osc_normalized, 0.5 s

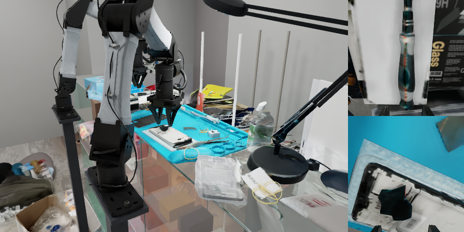R 254 -97 47, -2 -3 -100, 49 -87 1, 44. L 323 290 88, -1 1 -100, 3 -100 -1, 33. Camera -141 -825 371, 48 81 -34, 86 -51 0

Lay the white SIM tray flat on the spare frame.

[0.306, -0.231, 0.026, 0.135, -0.275, -0.174, 0.23, 0.000, 0.000, 0.000, 0.000, 0.000, 0.000, 0.28]
